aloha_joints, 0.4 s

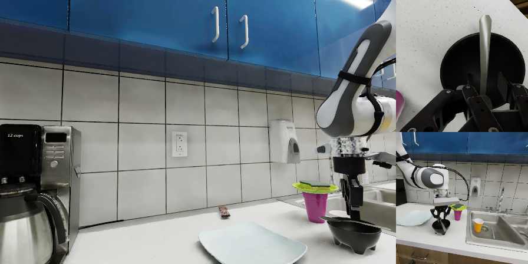R joints 1 -5 -23 -149 -3 145 -65, 403 -160 223, -1 0 -100, -68 73 0, 36. Camera 14 457 417, 93 -35 8, -35 -94 -2
[0.014, -0.090, -0.397, -2.606, -0.061, 2.526, -1.142, 0.41]

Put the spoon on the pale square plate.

[0.018, -0.052, -0.400, -2.612, -0.038, 2.568, -1.161, 0.41]
